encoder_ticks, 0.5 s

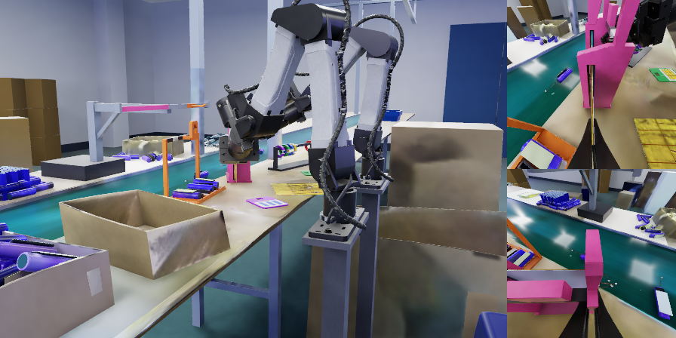R joints -8 83 33 20 -30 -19, 390 -190 120, 81 40 -44, 46 -89 4, 8. L joints -22 97 33 33 34 19, 332 -16 81, 45 -78 -43, -87 -50 0, 2. Camera -165 1025 258, 39 -90 -18, -92 -39 0
1958,2998,2426,2271,1705,1827,8,1793,3148,2424,2420,2430,2261,2

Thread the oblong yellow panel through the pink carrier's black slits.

1970,2996,2417,2254,1680,1825,0,1789,3183,2404,2516,2433,2244,0
